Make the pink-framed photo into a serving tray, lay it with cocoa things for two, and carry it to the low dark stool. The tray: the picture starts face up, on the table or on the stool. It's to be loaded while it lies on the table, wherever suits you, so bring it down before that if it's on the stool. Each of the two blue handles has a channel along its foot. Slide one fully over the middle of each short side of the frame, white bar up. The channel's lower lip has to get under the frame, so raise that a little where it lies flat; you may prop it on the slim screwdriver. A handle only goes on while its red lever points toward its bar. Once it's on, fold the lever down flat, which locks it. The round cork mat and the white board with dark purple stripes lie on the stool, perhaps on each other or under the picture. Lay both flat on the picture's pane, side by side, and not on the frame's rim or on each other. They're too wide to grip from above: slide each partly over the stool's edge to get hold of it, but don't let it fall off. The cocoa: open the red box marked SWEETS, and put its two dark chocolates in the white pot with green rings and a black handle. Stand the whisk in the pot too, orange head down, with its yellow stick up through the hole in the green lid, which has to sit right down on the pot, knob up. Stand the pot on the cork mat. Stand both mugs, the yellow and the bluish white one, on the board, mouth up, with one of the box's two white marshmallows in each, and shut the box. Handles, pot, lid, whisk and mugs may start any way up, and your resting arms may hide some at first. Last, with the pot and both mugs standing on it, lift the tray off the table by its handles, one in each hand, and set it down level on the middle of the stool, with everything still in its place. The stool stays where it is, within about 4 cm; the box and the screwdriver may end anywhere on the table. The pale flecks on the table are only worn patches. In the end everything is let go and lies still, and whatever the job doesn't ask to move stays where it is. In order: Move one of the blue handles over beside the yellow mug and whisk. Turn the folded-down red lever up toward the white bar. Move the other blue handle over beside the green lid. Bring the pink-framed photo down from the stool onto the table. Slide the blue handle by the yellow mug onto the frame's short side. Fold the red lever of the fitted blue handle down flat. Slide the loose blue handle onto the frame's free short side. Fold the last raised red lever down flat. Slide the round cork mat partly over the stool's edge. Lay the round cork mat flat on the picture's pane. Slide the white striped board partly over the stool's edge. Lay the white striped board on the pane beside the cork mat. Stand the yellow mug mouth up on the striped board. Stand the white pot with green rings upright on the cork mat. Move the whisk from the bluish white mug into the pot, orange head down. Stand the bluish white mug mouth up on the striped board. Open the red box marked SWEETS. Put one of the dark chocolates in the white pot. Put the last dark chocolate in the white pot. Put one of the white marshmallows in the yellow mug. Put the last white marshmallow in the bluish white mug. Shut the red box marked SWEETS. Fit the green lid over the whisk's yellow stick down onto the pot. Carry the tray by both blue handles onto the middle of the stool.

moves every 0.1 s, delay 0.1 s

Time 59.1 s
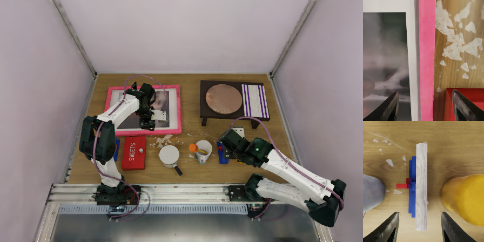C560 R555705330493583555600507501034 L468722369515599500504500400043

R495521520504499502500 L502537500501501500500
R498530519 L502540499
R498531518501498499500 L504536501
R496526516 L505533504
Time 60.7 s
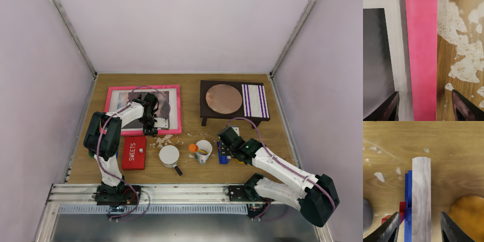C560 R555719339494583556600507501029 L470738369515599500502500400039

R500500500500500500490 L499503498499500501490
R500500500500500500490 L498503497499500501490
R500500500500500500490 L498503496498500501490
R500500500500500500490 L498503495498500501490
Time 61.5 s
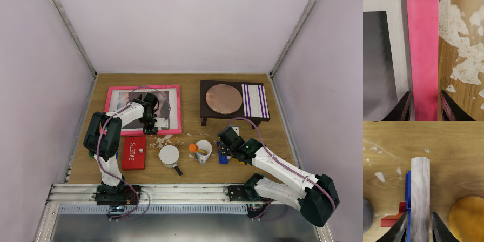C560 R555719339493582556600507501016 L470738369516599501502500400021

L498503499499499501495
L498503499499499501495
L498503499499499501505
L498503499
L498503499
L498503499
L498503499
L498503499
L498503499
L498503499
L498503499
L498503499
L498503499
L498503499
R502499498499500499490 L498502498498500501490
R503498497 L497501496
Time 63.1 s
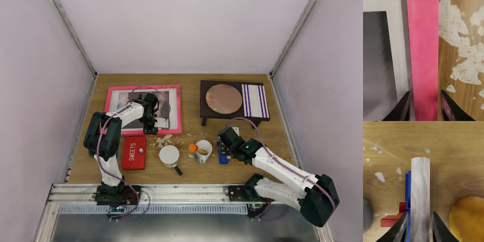C560 R555719339493582556600507501016 L470738369516599501502500400021

R503492496498500498490 L497499496496500501490
R504487495 L497496496496500501490
R502476497499500499490 L498493496495500501490
R500467500501500501490 L498490497494500500490
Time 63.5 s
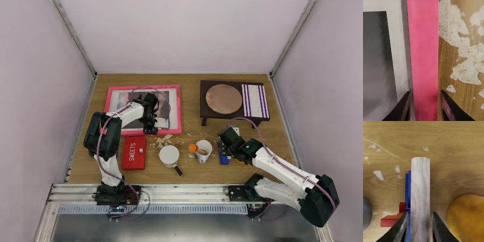C560 R556719338494583555600506501016 L470738369515599501502500400021

R496452506506500505490 L499487498494500500490
R494444509510500508490 L499485499495500500490
R493441510511500509490 L499484499496500499490
R493442511511500509490 L499484498496500499490
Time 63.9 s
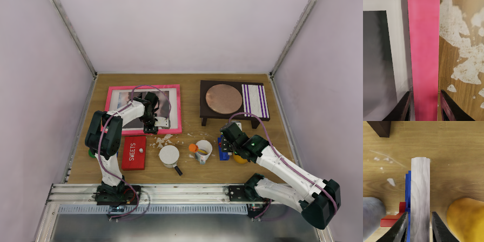C560 R554707340490580560599511502016 L470738369515599498502498400020

R492450513509500507490 L499485498496500499490
R491458514507500505490 L500486498497501499490
R489463516505500504490 L499487498497501499490
R488465518503500503490 L499487498497501499490
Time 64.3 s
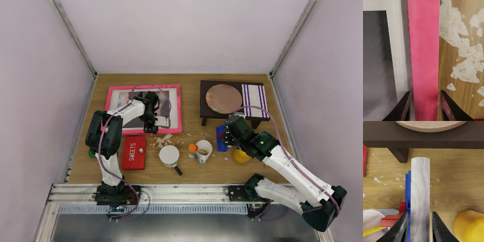C560 R552693344484572567598519503016 L470737369515599498502497400020

R486469520502500502490 L499487498
R486470520 L499489497
R485471520503499502490 L500491497
R486470521503500502490 L500494498
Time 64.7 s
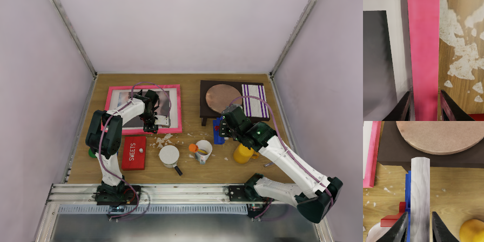C560 R547687350483572568598520503016 L470735369515599495502495400020

R485469523503500502490 L501496498
R484470525 L501497499
R482472527 L501498499
R481473528 L501498499
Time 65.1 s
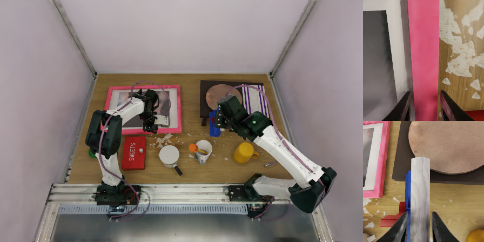C560 R542680357483571569598521503016 L470734369515599494501494400020

R475472536 L501498499
R470472544501498501490 L501498499
R464478555 L501498500
R461485561500498500490 L501498499
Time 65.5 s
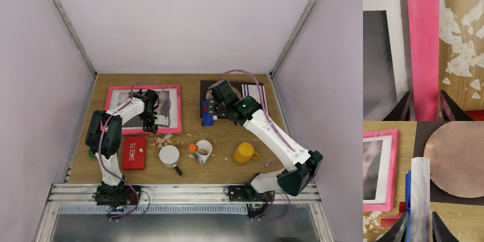C560 R534674368482571569598521503016 L470734369515599494501494400020

R462497560499499499490 L501498499
R463504557499499498490 L501498500
R468514551498499498490
R471519547497499497490
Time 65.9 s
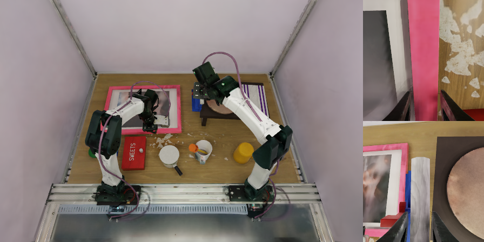C560 R520677390484573567598519504016 L470734368515599494501494400020

R473530543495499497490
R474539540494499496490
R479552531492499494490
R483560524490499493490
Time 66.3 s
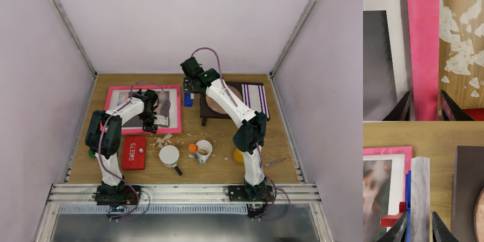C560 R511690403487578562599515503016 L470734368515599494501494400021

R489552517492499494490
R491539513494499496490
R494523509
R495510509
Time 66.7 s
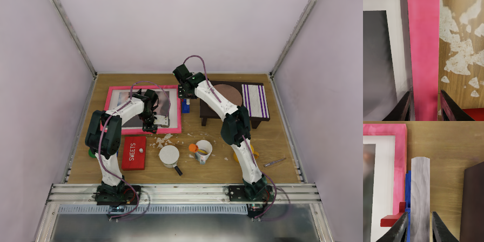C560 R508709407492585553600507503016 L470734368515599494501494400021

R498506506
R498510505502500501490
R500512503
R500503503
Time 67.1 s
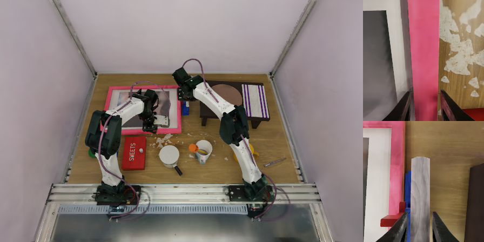C560 R508714407493585552600507503016 L470734368515599494501494400021

R498496505503500502490
R499493504503500502490
R498488505503500502490
R498488505503500502490
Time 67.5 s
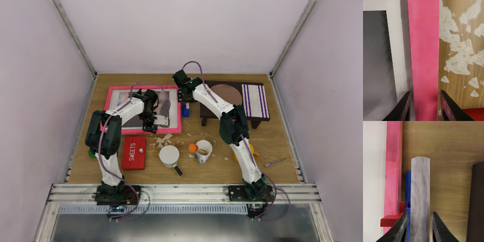C560 R509716407493586551600506503016 L470734368515599494501494400021

R499488504503500502490
R499488504503500502490
R499488504503500502490
R499489504503500502490
R498489503
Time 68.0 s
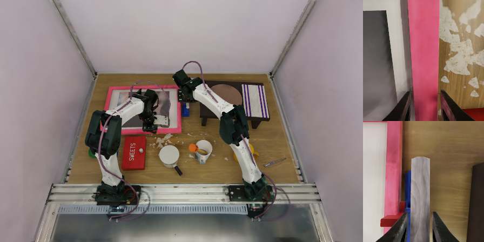C560 R509716407493585552600506503016 L470734368515599494501494400021

R498489502
R498490501
R499490501
R499491501
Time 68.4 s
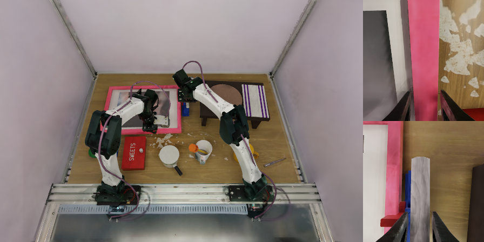C560 R508716407493585552600507503016 L470734368515599494501494400021

R499492501
R499495500
hold
R500502499
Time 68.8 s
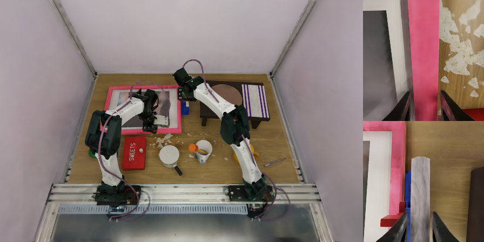C560 R508713408491584554600508503016 L470734368515599494501494400021

R500503499
R500504499
R500504499
R500504499
R500504499
R500504499
R500503499
R500504499
R499509499498500499490
R499515498497499499490
R500518498497500500490
R501521498497500500490
R501523497496500500490
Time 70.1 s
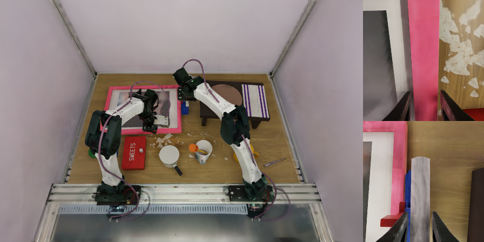C560 R508714408491584554600509503016 L470734368515599494501494400021

R502522497496501500490
R498516499
R495514499
R493513499
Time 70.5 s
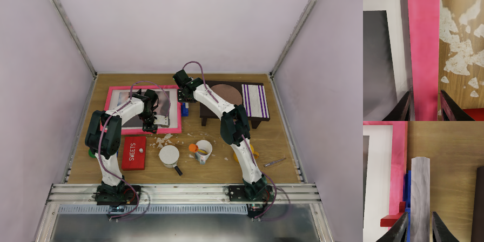C560 R508716407490584553599510504016 L470734368515599494501494400021

R490512500
R491513500 L499499498
R490514500 L499499496498500500490
R491514499 L499496497
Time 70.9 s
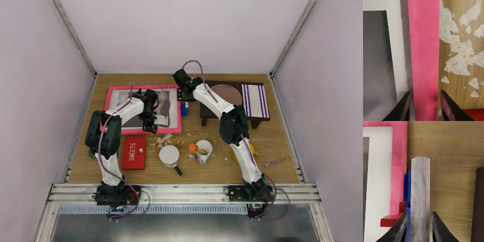C560 R507715408490585552600509503016 L470734368515599494501494400021

R491514499 L500493500497500500490
R492515498 L500493501
R492514498 L501492501
R492515498 L502493502
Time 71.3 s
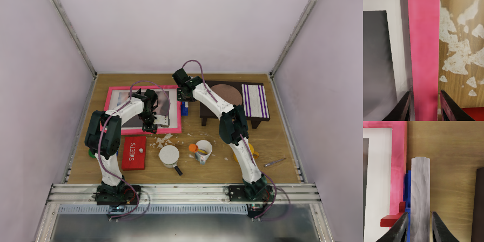C560 R507715408491585552600509503016 L470733368515599493501493400021

R492515498 L502494503
R492514498 L503496505500500500490
R492511498 L503497507502500499490
R493506498 L503500507
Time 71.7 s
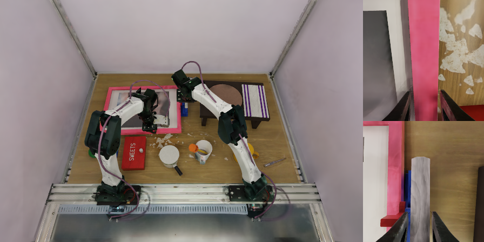C560 R506719408492585551600508501016 L470733367515599493501492400021

R497502499 L502502507503500499490
R503502501 L502505504503500500490
R502501500 L502507503503500500490
R502501500 L501508502503500500490
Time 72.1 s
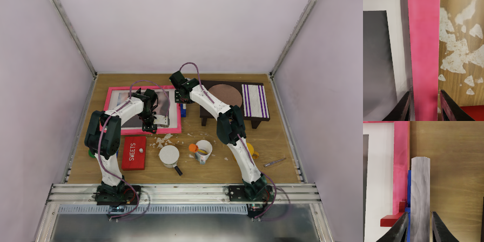C560 R504719407492585552600509502016 L470733368515599493502493400021

R503501501 L500507502
R502501501500499500490 L500505502
R500502500 L500503502
R496502499 L500502502
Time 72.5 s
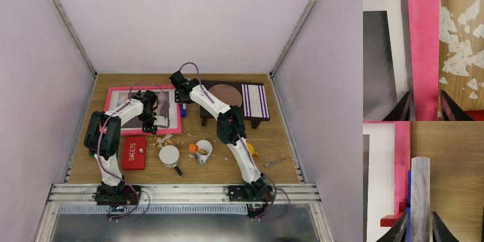C560 R504719407491585552600509502016 L470735368516599495502494400021

R493502499500498501490 L500502502
R491502500 L500502502
R487502499500498502490 L500502502
R485502499 L500502502
